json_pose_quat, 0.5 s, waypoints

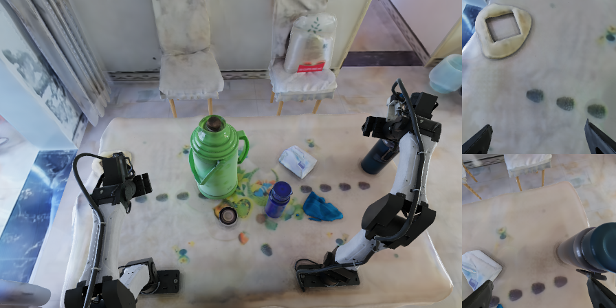R 407 -485 284, 63 -13 -77, -23 -97 -2, 91. L 279 357 170, 54 15 -83, 27 -96 0, 91. Camera -122 46 970, 54 -3 -84, -4 -100 1
{"right": {"position": [0.407, -0.485, 0.284], "rotation": [0.031, 0.934, -0.110, 0.339], "gripper": 0.091}, "left": {"position": [0.279, 0.357, 0.170], "rotation": [0.042, -0.947, -0.131, -0.289], "gripper": 0.091}}

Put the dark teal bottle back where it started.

{"right": {"position": [0.415, -0.584, 0.284], "rotation": [0.093, 0.904, -0.280, 0.310], "gripper": 0.092}, "left": {"gripper": 0.092}}
